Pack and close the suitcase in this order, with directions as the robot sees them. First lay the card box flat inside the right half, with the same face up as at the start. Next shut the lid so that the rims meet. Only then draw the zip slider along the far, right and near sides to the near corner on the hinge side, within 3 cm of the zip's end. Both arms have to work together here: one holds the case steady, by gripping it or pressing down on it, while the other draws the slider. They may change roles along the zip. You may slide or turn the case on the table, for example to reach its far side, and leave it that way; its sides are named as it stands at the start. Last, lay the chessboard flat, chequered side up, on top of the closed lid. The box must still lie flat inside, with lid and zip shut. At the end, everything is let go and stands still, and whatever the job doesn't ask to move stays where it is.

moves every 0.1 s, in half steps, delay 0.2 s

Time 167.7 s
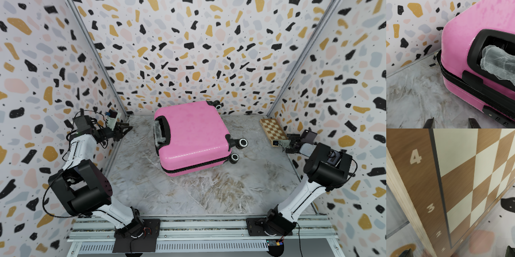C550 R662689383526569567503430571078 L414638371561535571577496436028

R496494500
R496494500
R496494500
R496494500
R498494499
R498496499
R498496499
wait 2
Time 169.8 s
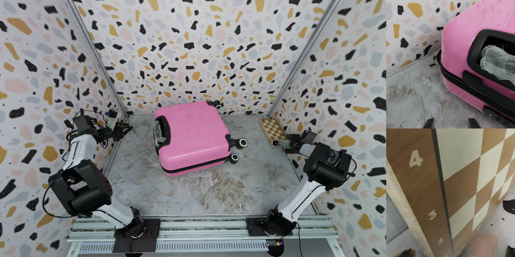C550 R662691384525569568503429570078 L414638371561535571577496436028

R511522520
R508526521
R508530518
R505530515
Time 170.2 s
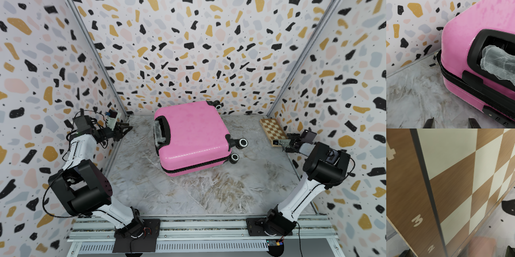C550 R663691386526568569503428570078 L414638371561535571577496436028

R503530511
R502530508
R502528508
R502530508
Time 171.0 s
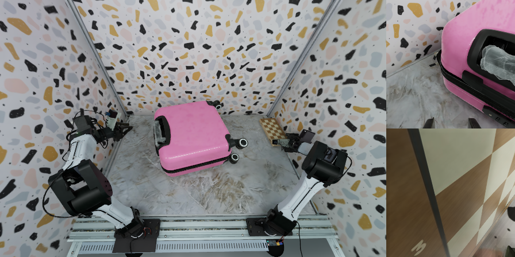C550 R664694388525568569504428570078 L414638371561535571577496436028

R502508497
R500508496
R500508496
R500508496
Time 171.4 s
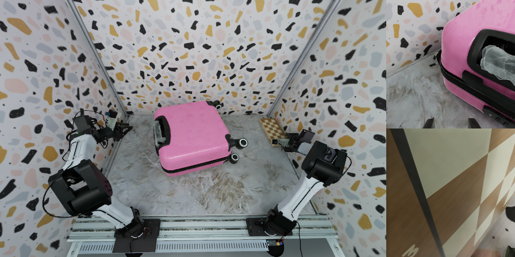C550 R664694389526568569503428569078 L414638371561535571577496436028

R500508496
R500508496
R499508497
R500508496
R498506503500498500500
R497504510504498500500
R496496519509496501496
R495488525511496502500
R492480530515494502493
R491470532518492501495
R487460534525490501491
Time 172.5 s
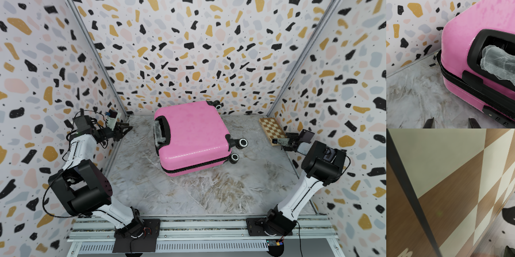C550 R664694391525566571504426567075 L414638371561535571577496436028

R482448538531488502493
R478438542537486501490
R472430544540484503494
R468420546545482503492
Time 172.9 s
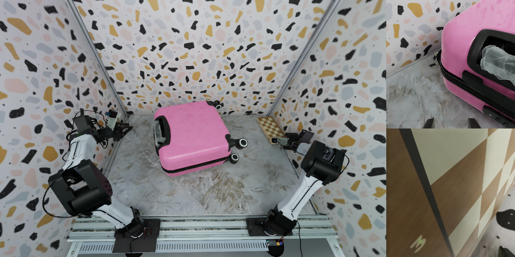C550 R664694393523562575504423563064 L414638371561535571577496436028

R465410549546480504494
R463404552546480504493
R462404554544480505500
R458408556540480503495
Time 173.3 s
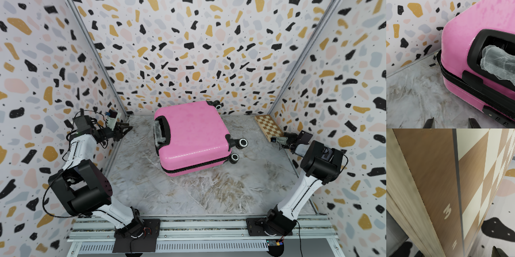C550 R661691396518555582502417555054 L414638371561535571577496436028

R456410555537480503500
R461410558534482501500
R467406560534484501500
R480406551531486499500
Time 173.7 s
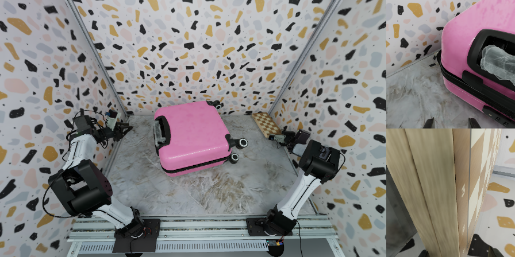C550 R656689401512548587502413548049 L414638371561535571577496436028

R484412546528488500500
R487420541526490499500
R485434538521492500500
R484452528515494502500
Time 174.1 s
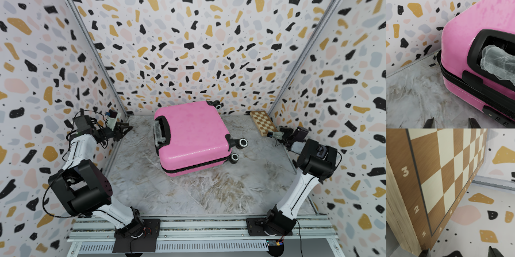C550 R654684407508543590500410543049 L414638371561535571577496436028

R483458525512494503500
R488458525512494503500
R488456528512496503500
R489458526511496504500
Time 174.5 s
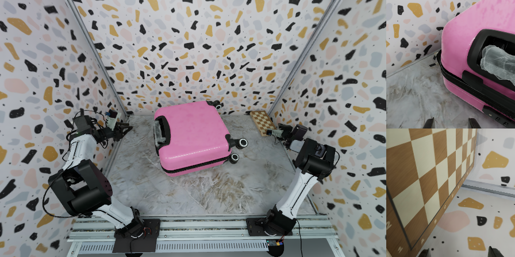C550 R652683410507540591498409540049 L414638371561535571577496436028

R489462519510496506500
R493464512509498505500
R495464509509498505500
R496464507510498503500
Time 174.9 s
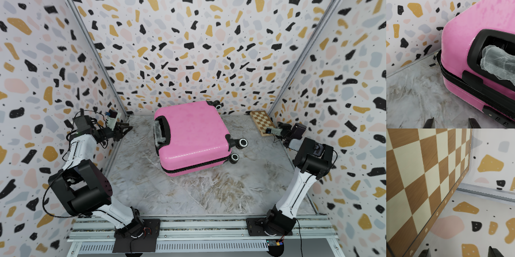C550 R651682413506539592498408539049 L414638371561535571577496436028

R495464509510498503500
R495464509508498502500
R496466507509496501500
R497470505507496500500
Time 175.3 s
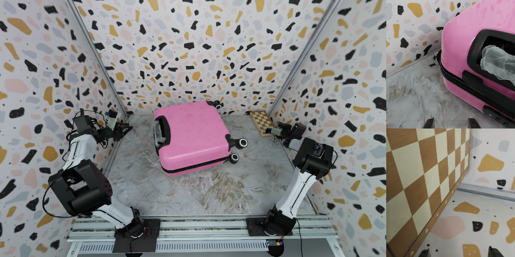C550 R651682413506539592500408539049 L414638371561535571577496436028

R496476502505498499500
R499478502
R502478501
R502480501
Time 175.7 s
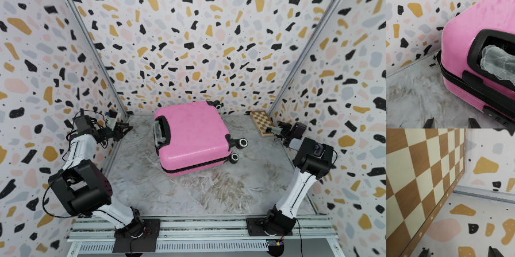C550 R651680413504537593501407537049 L414638371561535571577496436028

R502482501
R502486501
R500492500
hold
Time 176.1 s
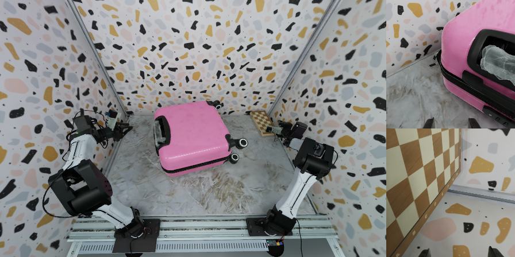C550 R651678414504536593500407536049 L414638371561535571577496436028

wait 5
R500504500
hold
hold
R501504498
R484504507495506497500
R468502516489510496500
R444500528483518493514
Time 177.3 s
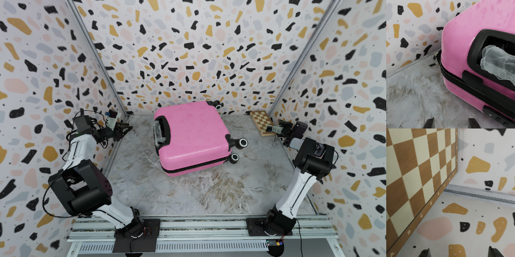C550 R651677414505535593499407535049 L414638371561535571577496436028

R432500532477524491514
R459500522481524493508
R467502520479530492511
R471508518475536492511
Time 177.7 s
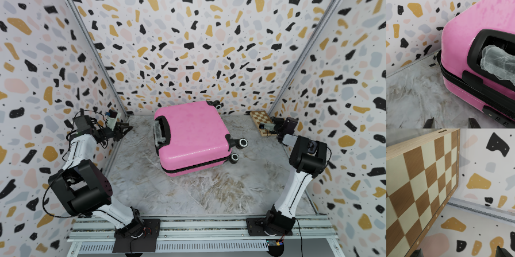C550 R639676419509541591497409541062 L414638371561535571577496436028

R484510512478532494506
R466514515476532493511
R459528515471534495510
R474534508473530496506
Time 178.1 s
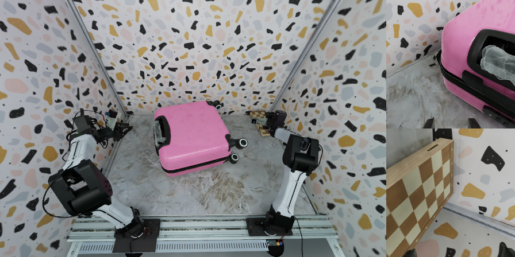C550 R630673424521546586496412547074 L414638371561535571577496436028

R471552511473530496508
R472582504465530496508
R478606506464530495508
R477612503465526493500
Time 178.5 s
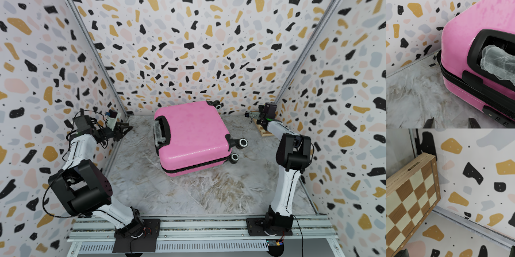C550 R621666430531548582498414551087 L414638371561535571577496436028

R486612496471520495500
R500608493474518497500
R519598488480514498500
R529588489485512498500
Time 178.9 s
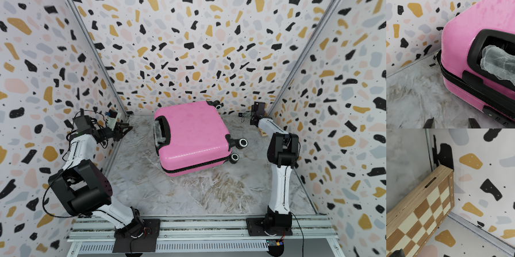C550 R615674433539555574500420560093 L414638371561535571577496436028

R543572490487510499500
R553564492489508498500
R564558493491508499500
R566554494491506499500
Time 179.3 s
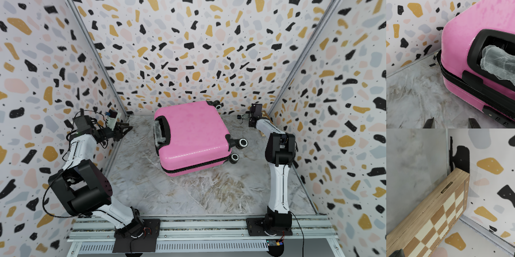C550 R616679433541557571501422563093 L414638371561535571577496436028

R559550498491502499500
R553550501491500499500
R537550501491500499500
R532552500491498499500
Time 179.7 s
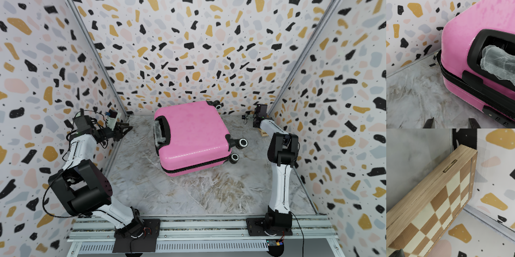C550 R625679432544557569503422563093 L414638371561535571577496436028

R531556499490498501500
R532556498490498501500
R532554498490500501500
R530554497490500501500
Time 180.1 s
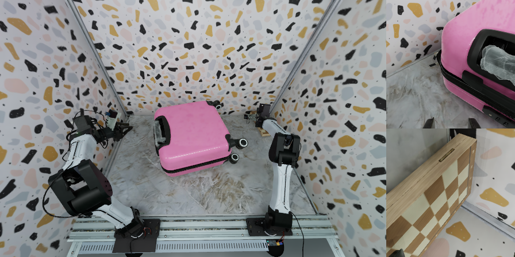C550 R628679433544557570502422562093 L414638371561535571577496436028

R527554497490500501500
R525558496488500500500
R528560496488500500500
R526560495488500500500
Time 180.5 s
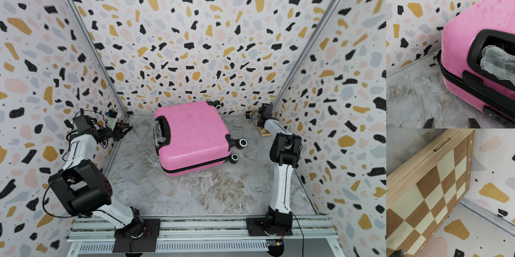C550 R631678433544556570502421561093 L414638371561535571577496436028

R521560492487500502500
R516558493487500502500
R511558493488500500500
R511558493488500500500
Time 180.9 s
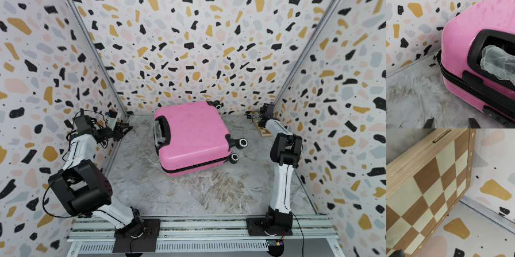C550 R633679433544556570502421562093 L414638371561535571577496436028

R511560493488502500500
R511554493490502501500
R508536493493502500500
R505530491492502502500
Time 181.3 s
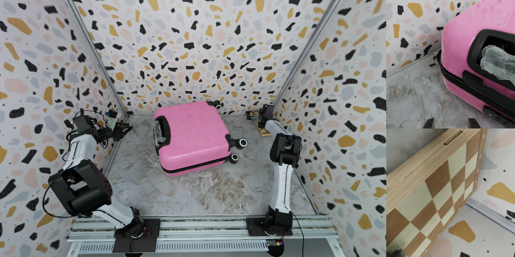C550 R634682433544557569502422563093 L414638371561535571577496436028

R505530491492500502500
R503530490492500502500
R502530489492500502500
R501530491492500502500
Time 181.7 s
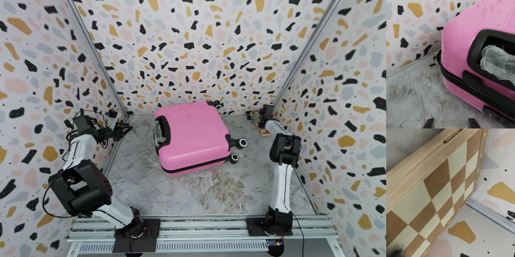C550 R635682434544557570502422563093 L414638371561535571577496436028

R501528491492500502500
R501528491492500502500
R501528491492500502500
R501528491492500502500
R501526491492500502500
R501526491492500502500
R499526490493500500500
R498524492495500501500
R498524492495500501500
R499526490492500502500
R493514489492500502500
R489498487493500500500
R475490488495500501500
R460484486495500501500
R439484485495500501500
R421486484495502501500
R406486487495500501500
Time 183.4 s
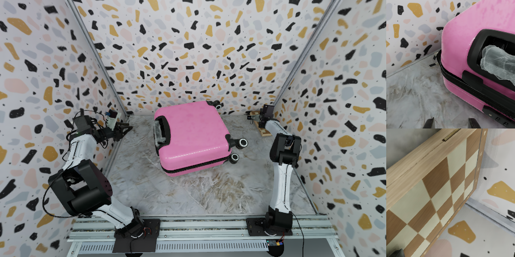C550 R635682433544557569502422563093 L414638371561535571577496436028

R398486492495498504500
R412486492497496505500
R422496494499496506500
R432502493500496507500
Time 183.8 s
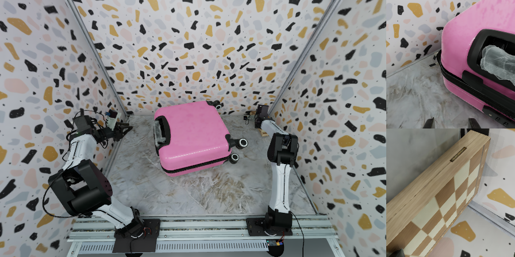C550 R627682432547557567502423564093 L414638371561535571577496436028

R439502494500496507500
R447508495498494508500
R467504497501496505500
R481466517516500505500
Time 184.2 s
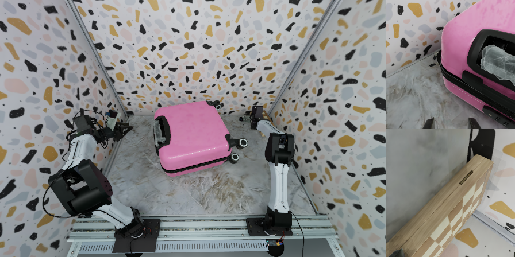C550 R620687430546561565501427568093 L414638371561535571577496436028

R482468515516498505500
R485472514514498504500
R485478514514498504500
R486484513511498504500
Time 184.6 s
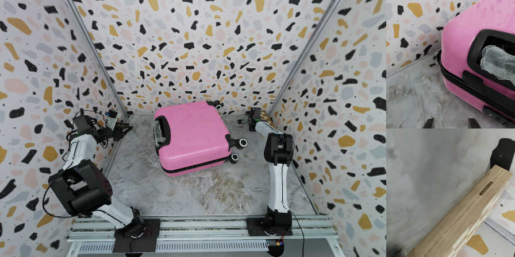C550 R619689430545562564502428569093 L414638371561535571577496436028

R487486511511498504500
R487486511510498503500
R487486511510498503500
R486488508510498503500
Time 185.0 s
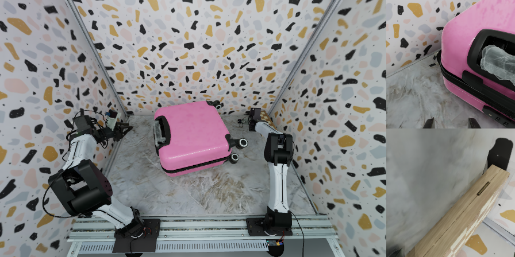C550 R619689430545561565502427568093 L414638371561535571577496436028

R488486509510498503500
R486488508507498504500
R487488506505498503500
R487488506505498503500
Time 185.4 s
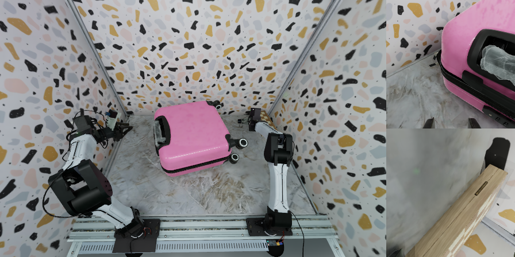C550 R619689430545560566502426567093 L414638371561535571577496436028

R487488506505498503500
R487488506505498503500
R487488506505498503500
R490488506
R493490505
R494490503
R494490503
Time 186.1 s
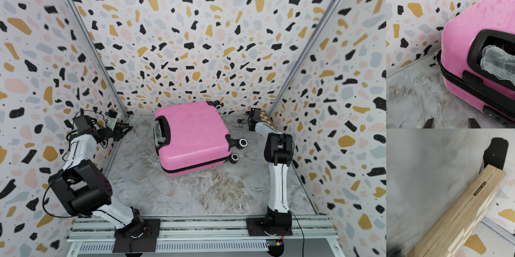C550 R619689431545560566502425566093 L414638371561535571577496436028

R494490503
R495490501
R495490501
R495492501
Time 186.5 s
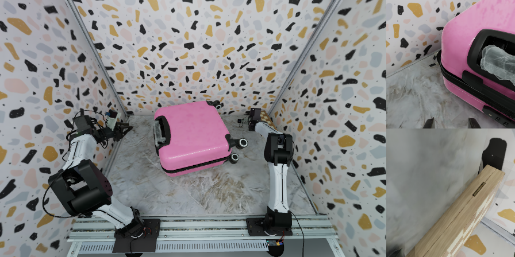C550 R619689431545560566503425566093 L414638371561535571577496436028

R495490501
R495492501
R495492501
R497492501
R497492501
R497492501
R500492500
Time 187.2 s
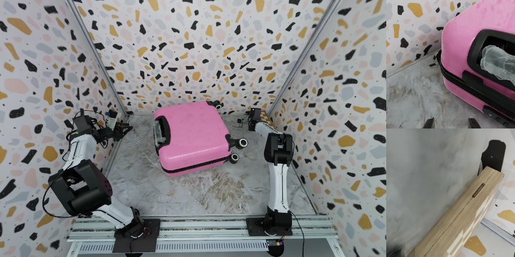C550 R618689431544560567503425566093 L414638371561535571577496436028

R502492501
R503492499
R504492500
R504492500
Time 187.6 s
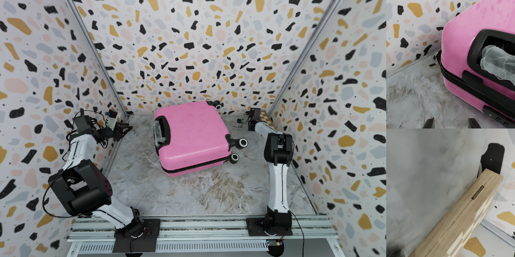C550 R617689431543560567503425566093 L414638371561535571577496436028

R516488500
R527486502
R538486502
R547484502
R558484504
R570484504
R577484503503506495500
R578484506503506495500
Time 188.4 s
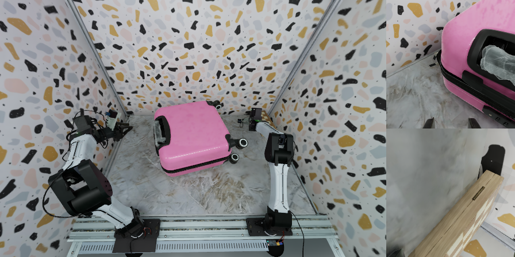C550 R619689431541562567503425567093 L414638371561535571577496436028

R559484509506504494500
R557482513507504492500
R558482515510506492500
R563482516510506492500
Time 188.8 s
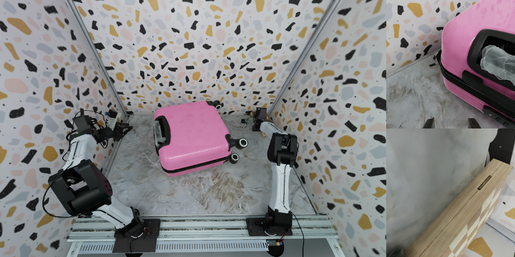C550 R624689430539564566504427568093 L414638371561535571577496436028

R563482516511508490500
R563482516511508490500
R563482516511508490500
R563482516511508490500
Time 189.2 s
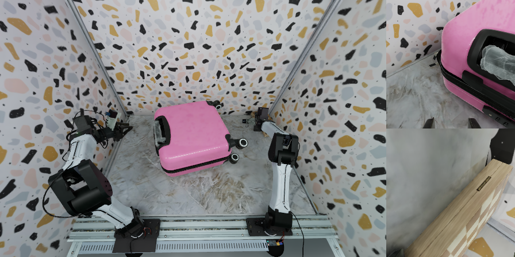C550 R626689430538565566504427569093 L414638371561535571577496436028

R563482516511508490500
R559482514511508490500
R552482514511508490500
R548482514511508490500
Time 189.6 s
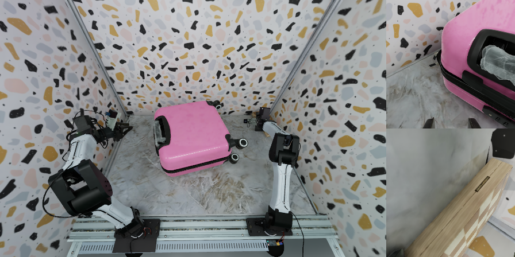C550 R629689430538565566504427569093 L414638371561535571577496436028

R546482516511508490500
R546482516511508490500
R548482514511508490500
R542482511510508492500
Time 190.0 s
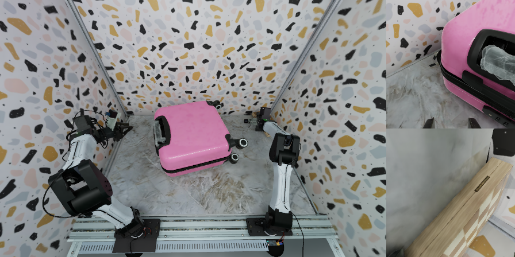C550 R629689430538565566503427569093 L414638371561535571577496436028

R533484507508508491500
R525484505507506492500
R523484504507508492500
R524484502506508494500
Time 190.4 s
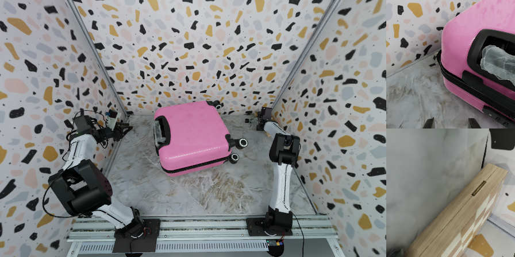C550 R632689432539563567503426568093 L414638371561535571577496436028

R524484502506508494500
R522484501506506494500
R522484501506506494500
R522486501506506494500
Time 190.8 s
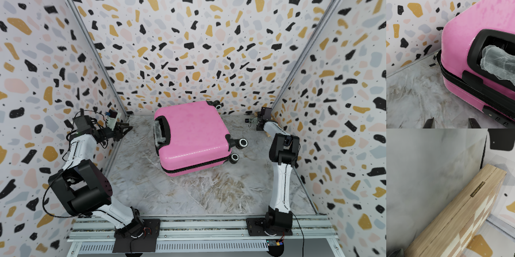C550 R632689432539563567503426567093 L414638371561535571577496436028

R521486500506506494500
R522486499503506495500
R522486499503506495500
R522486499503506495500
R522486499503506495500
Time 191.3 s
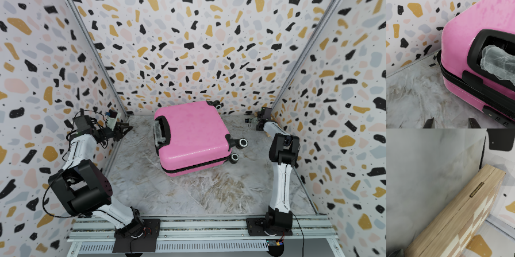C550 R632689432539562568502426567093 L414638371561535571577496436028

R508480498503506495500
R496474495503506495500
R484464491503506495500
R473456487505506496500
R475440476
R475422467
R481408461501498505500
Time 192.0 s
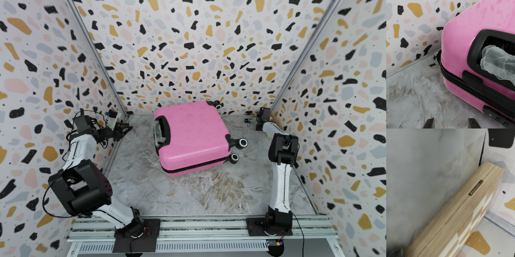C550 R632689432544560567502425566093 L414638371561535571577496436028

R485402459501494505500
R506424450497490510500
R521454440491484516500
R512486440487476522500
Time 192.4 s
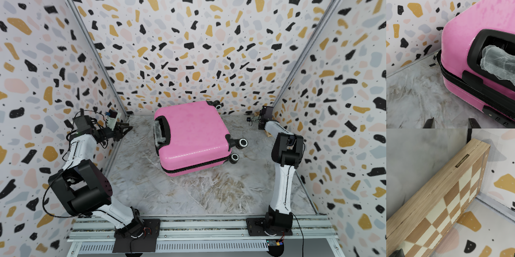C550 R635679427548557566502424565093 L414638371561535571577496436028

R496508444483468525500
R481510449484462528500
R474504453486460529500
R465502457487460530500
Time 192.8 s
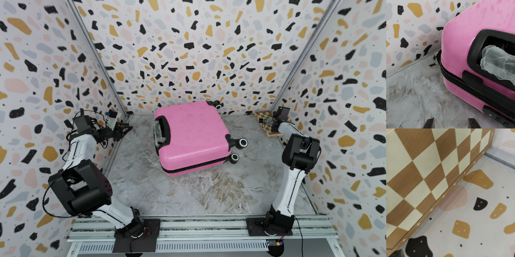C550 R652676416550560562505426567093 L414638371561535571577496436028

R457502459488462528500
R445510463488462528500
R440516465488462528500
R427512478491466527500
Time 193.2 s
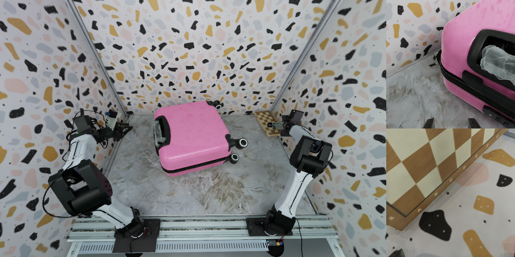C550 R663677408545564562504429570093 L414638371561535571577496436028

R427514483492468525500
R425512489494470526500
R423508492495470525500
R424510500498474524500
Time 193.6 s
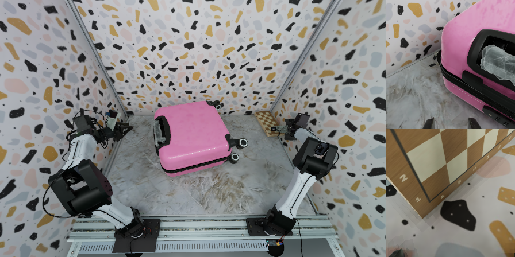C550 R666680404540568562503432573093 L414638371561535571577496436028

R426516503496476523500
R429518507497478521500
R428516509497480521500
R429520510497480521500
